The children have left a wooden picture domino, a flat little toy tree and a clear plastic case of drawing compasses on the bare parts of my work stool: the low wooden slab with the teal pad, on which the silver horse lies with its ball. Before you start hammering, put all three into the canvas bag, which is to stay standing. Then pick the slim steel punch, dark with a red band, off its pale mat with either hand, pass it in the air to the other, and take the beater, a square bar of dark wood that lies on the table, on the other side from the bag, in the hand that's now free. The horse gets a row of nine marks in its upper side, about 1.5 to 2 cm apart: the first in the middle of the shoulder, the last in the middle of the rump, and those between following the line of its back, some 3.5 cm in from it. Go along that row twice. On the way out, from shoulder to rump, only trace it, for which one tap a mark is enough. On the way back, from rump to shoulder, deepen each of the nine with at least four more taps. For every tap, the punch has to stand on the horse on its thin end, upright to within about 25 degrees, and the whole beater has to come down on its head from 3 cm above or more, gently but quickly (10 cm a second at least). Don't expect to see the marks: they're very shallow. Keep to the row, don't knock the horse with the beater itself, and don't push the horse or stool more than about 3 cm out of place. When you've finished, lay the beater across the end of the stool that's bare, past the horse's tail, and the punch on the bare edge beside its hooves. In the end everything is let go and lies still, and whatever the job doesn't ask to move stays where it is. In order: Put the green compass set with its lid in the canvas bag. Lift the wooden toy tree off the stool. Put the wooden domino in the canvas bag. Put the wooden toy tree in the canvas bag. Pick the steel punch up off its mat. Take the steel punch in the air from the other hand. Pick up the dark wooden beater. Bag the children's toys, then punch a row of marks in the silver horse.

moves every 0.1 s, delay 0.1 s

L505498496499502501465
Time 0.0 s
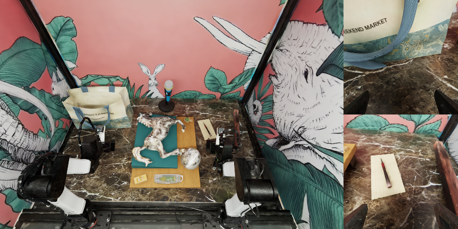C550 R564714377510545589599492493094 L405715382499549587599511495093

L509495493498504502465
L519489484495509505480
L528482477493514507500
L526486478493513507500
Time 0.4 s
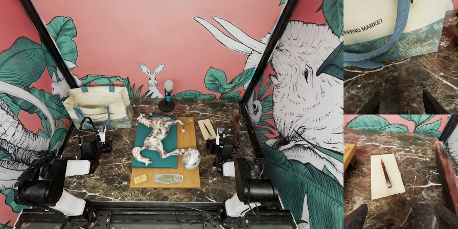C550 R564714377510545589599492493094 L408712380501550587599513491059

L526492475490514507500
L527498472487515508500
L527495474489515508500
L528486474491516508500
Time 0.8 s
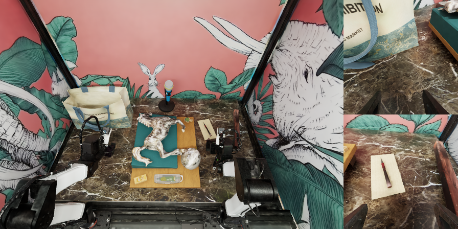C550 R564714377510545589599492493094 L416708372509556582595519477059

L528484472490517508500
L526486472490516508500
L526485470490516508500
L526487466489517509500
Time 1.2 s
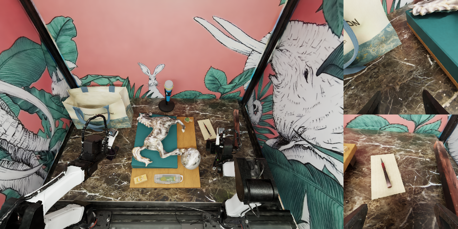C550 R564714377510545589599492493094 L425703364517562576589524461059

L524488467490516508500
L524486466490516508500
L523486465490516508500
L522486467491515508500
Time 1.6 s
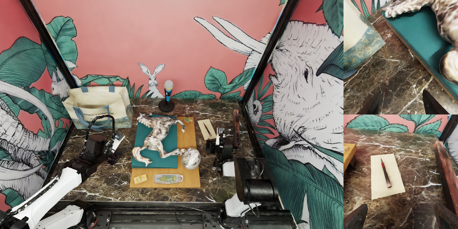C550 R564714377510545589599492493094 L433699355525570567579526444059

L522486466491515509500
L523487465491515509500
L520488469492514509500
L521490470492513509500
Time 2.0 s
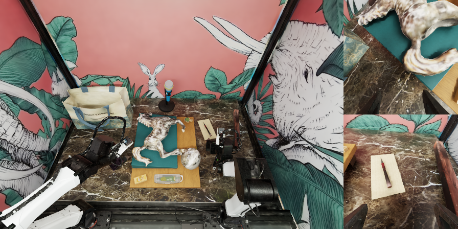C550 R564714377510545589599492493094 L443694345531577556565525429059

L523492470492513510500
L523494472492513509500
L524494473492512508500
L524495474492512508500
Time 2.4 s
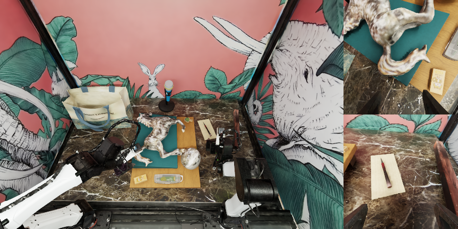C550 R564714377510545589599492493094 L453692336534583544549525416059

L525495475493511508500
L527497476493512508500
L528499476493512508500
L526500479493511507500
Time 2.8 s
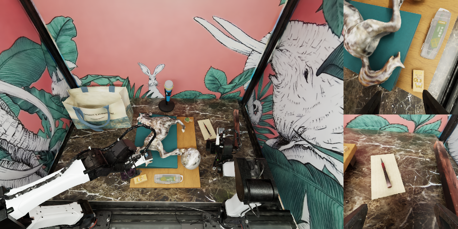C550 R564714377510545589599492493094 L463692328533589533533522408059

L527507481493511508500
L529512483492512508500
L527513485492512507500
L522516490493511506500
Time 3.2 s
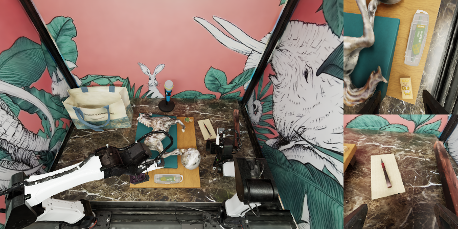C550 R564714377510545589599492493094 L472696322528593522518518403059

L516515493494510504500
L514514496495509503500
L515512497495509502500
L515507498496508500500
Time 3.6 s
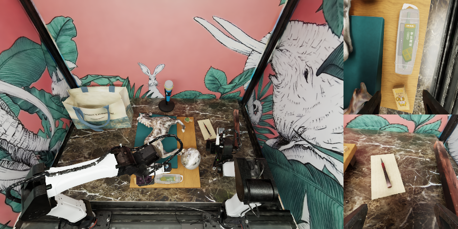C550 R564714377510545589599492493094 L476703321523596514509512401059

L514504498497507499500
L510500498498505499500
L509500499498504499500
L508501500498504499500
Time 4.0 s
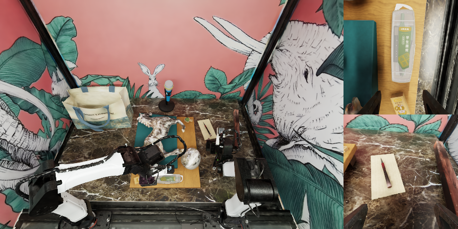C550 R564714377510545589599492493094 L479706320522597510504510401059

L508503500498504500500
L507504501498504500500
L507503501498504500500
L506499501498503499500
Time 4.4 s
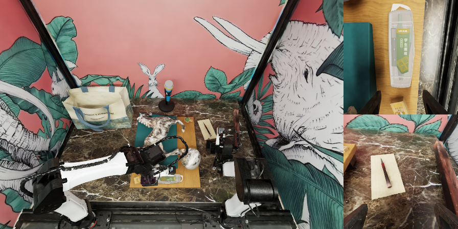C550 R564714377510545589599492493094 L480709320521597509501509400059

L505497499
L504495499
L504496500
L503496500
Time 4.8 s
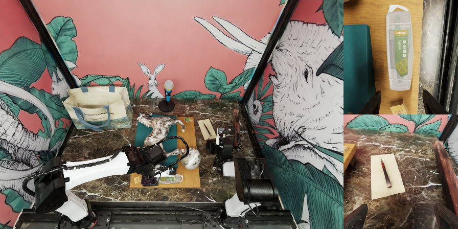C550 R564714377510545589599492493094 L480709320521597508499508400059

L503496500
L502497500
hold
hold
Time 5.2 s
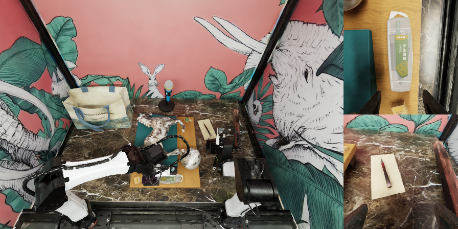C550 R564714377510545589599492493094 L482708320523597507499508400059

L498501499
L498501499
hold
hold
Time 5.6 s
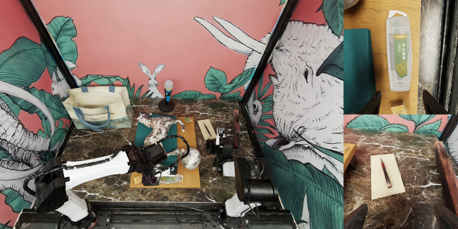C550 R564714377510545589599492493094 L481708320522597506498507400059

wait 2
L501504502501499501500
L503508503502499502500
L504514503
L505515504
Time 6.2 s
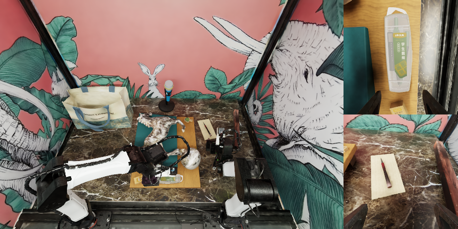C550 R564714377510545589599492493094 L481710320521598506498506400059

L505514505503499500500
L503514504
L501515502
L499515501
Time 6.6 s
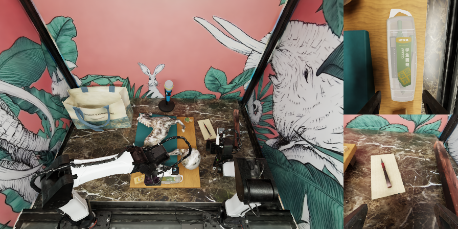C550 R564714377510545589599492493094 L483713321521597507499507400059

L499515501
L499515501
L499514500
L498511500
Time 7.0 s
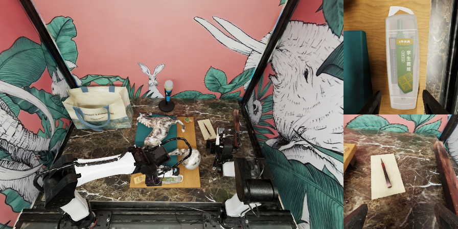C550 R564714377510545589599492493094 L484715322521597507499507400059

L497508500
L497507500
L497507499
L496507499
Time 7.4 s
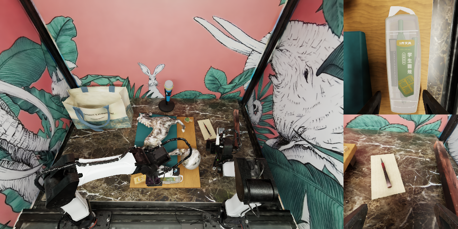C550 R564714377510545589599492493094 L484716322522597507499508400059

L496506499
L498504499
hold
hold
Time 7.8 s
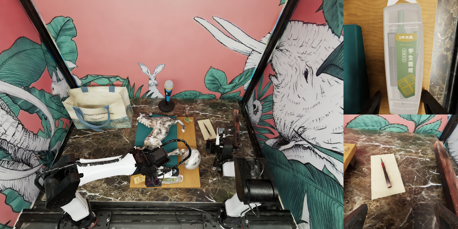C550 R564714377510545589599492493094 L483718322520598508499509400059

hold
hold
hold
hold
L500500499500500500460
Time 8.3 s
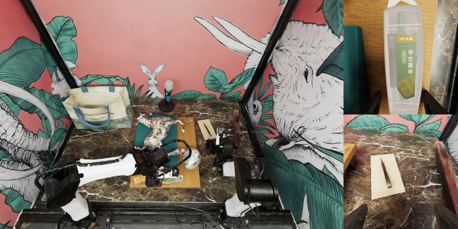C550 R564714377510545589599492493094 L483718322520598509500509400059

L500500499500500500460
L500500500500500500460
L500500500500500500461
L500500500500501500461
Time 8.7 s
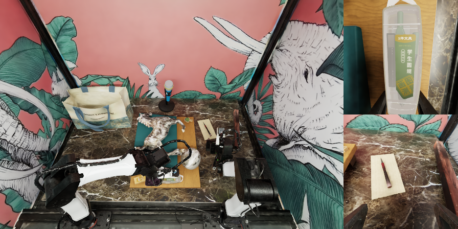C550 R564714377510545589599492493094 L483718322520598509500509400040

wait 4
L500496500
L500492500
L500477500
L499463500
L498446503503500500490
L497434506506500499490
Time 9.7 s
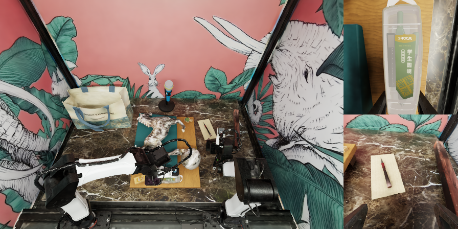C550 R564714377510545589599492493094 L483714322518598508500508400040

L487428513508499500490
L478428519509499501490
L466435530510499504490
L456441539510498506490
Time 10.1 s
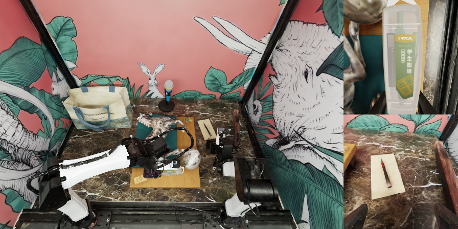C550 R564714377510545589599492493094 L483695326520597514500514401040

L455452540509498507490
L458459535509500506490
L463465529508502505490
L472472520506502504490
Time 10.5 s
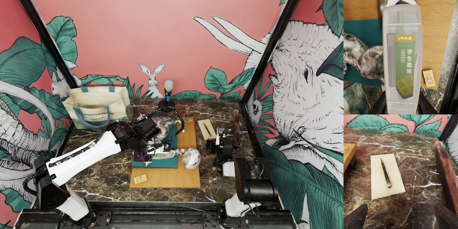C550 R564714377510545589599492493094 L471683339514597522502522403040

L473470522507502502490
L473470525508501502490
L469468531508500502490
L475472525507500501490
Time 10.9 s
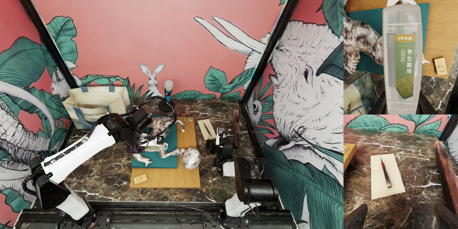C550 R564714377510545589599492493094 L464678346510596527501527404040

L476474525507501502490
L474477525506501503490
L470475530507501504490
L476478525506501503490
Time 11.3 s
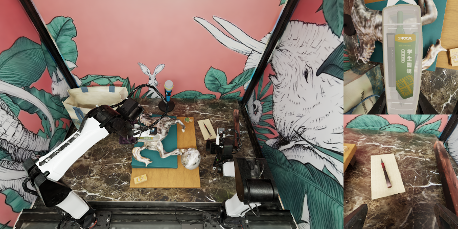C550 R564714377510545589599492493094 L456671355508594532502532405040

L476479525507501503490
L474479526507501503490
L469476531508500504490
L475478525507500503490
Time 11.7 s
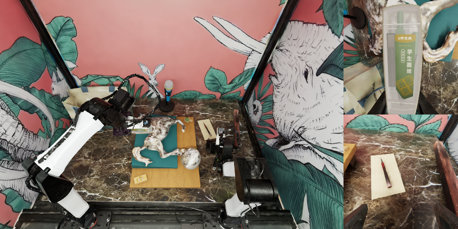C550 R564714377510545589599492493094 L449667363505593537501537407040

L475479524507501503490
L474479525506501503490
L468476531507500503490
L475479525507500502490
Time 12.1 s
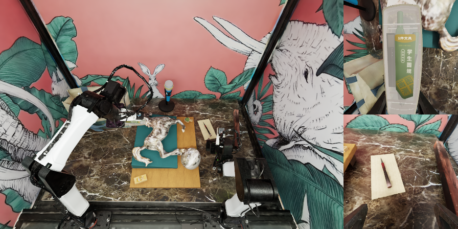C550 R564714377510545589599492493094 L441662372502591542501542409040

L475481523507501503490
L474480523507501503490
L469476531509500503490
L473480525507500502490
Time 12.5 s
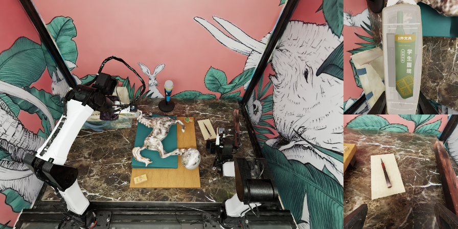C550 R564714377510545589599492493094 L433658380499588547500547412040

L473481524507501503490
L473481525508501503490
L468478529509501503490
L474481523508501502490
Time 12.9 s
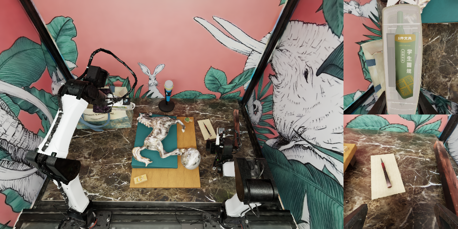C550 R564714377510545589599492493094 L424654388495585552499552414040

L475481525508501502490
L474482526509502502490
L469481531510502503490
L473484524508501502490
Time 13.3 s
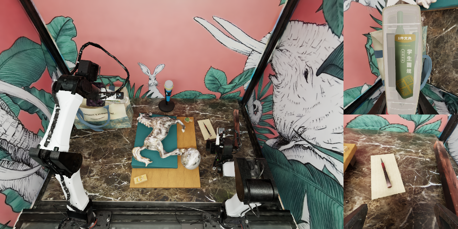C550 R564714377510545589599492493094 L416651396492582556498556417040

L474484526509502503490
L473485528510503503490
L467486531511502503490
L472486527510502502490
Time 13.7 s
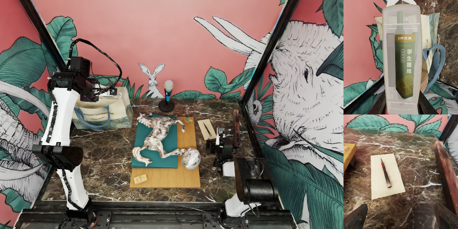C550 R564714377510545589599492493094 L407650403489579560495560420040

L474491528509502503490
L475495529508504505490
L470499532508504506490
L474498527508503505490
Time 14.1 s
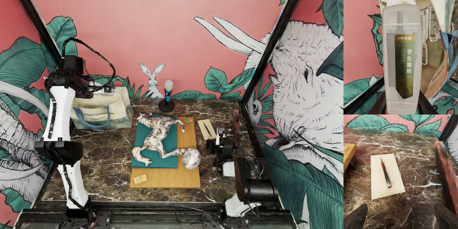C550 R564714377510545589599492493094 L398652411486577562492562422040

L475502526506503505490
L477506525505504505490
L476513527504504506490
L478512523503503505490
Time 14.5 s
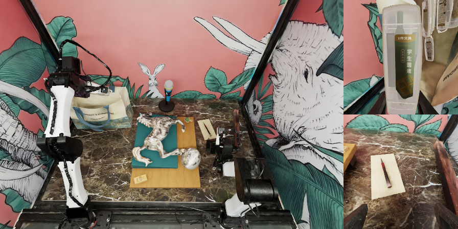C550 R564714377510545589599492493094 L391657417483576563487562422040

L482511519503503504490
L487509518502503503490
L488507516502503502490
L489506514502502502490
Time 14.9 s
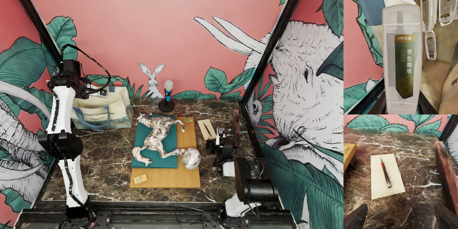C550 R564714377510545589599492493094 L386664422481577562482559421040

L490504510
L491499508503501501490
L492497507503501501490
L492499507
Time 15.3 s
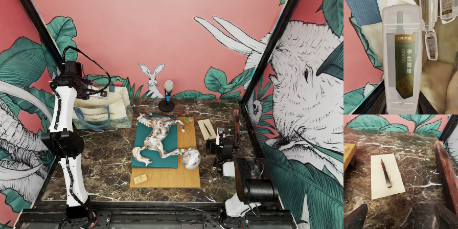C550 R564714377510545589599492493094 L385668424481577560480557420040

L492501508
L491501508503500500490
L492501508
L492498507
